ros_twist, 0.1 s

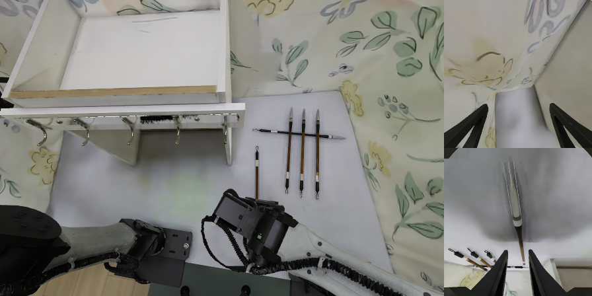R 127 -41 32, 32 -2 -95, 1 100 -2, 33. L 272 510 314, 83 0 -55, 0 -100 0, 94. Camera 89 13 614, 31 12 -94, 15 -99 -7

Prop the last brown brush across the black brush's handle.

right_twist: {linear: {x: 0.001, y: 0.003, z: -0.036}, angular: {x: 0.00, y: 0.00, z: 0.00}}
right_gripper: {position: 0.034}
left_twist: {linear: {x: 0.000, y: 0.000, z: 0.000}, angular: {x: 0.00, y: 0.00, z: 0.00}}
left_gripper: {position: 0.094}
